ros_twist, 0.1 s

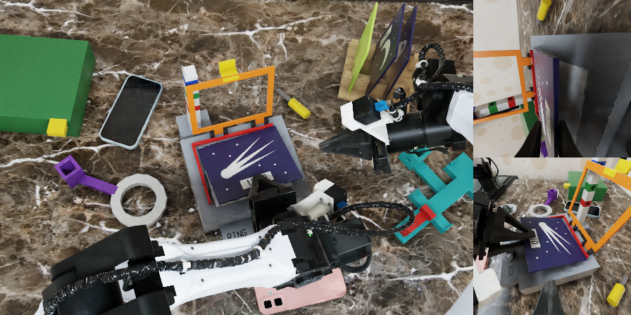R 333 -165 133, -1 92 -40, 100 2 1, 0. L 280 -59 87, 83 23 -51, -49 -15 -86, 18. Camera -3 7 850, 40 -3 -92, 0 -100 4

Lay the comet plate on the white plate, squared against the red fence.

right_twist: {linear: {x: 0.000, y: 0.000, z: 0.000}, angular: {x: 0.00, y: 0.00, z: 0.00}}
right_gripper: {position: 0.000}
left_twist: {linear: {x: 0.004, y: 0.003, z: -0.011}, angular: {x: 0.02, y: 0.07, z: -0.01}}
left_gripper: {position: 0.019}
